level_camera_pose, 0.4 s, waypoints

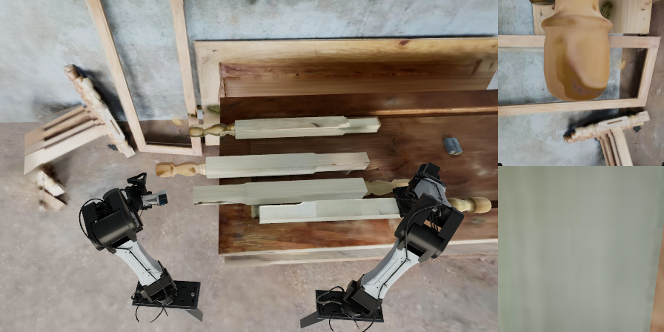R 607 942 460, 20 97 16, 5 16 -99, 66. L -388 929 540, 12 34 93, 1 94 -35, 94. Camera 999, 2 83 56, 100 -2 0
R652736365520597516505516401066 L403732385512534593501594465094

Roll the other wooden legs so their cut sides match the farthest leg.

R653734364518589543505542410025
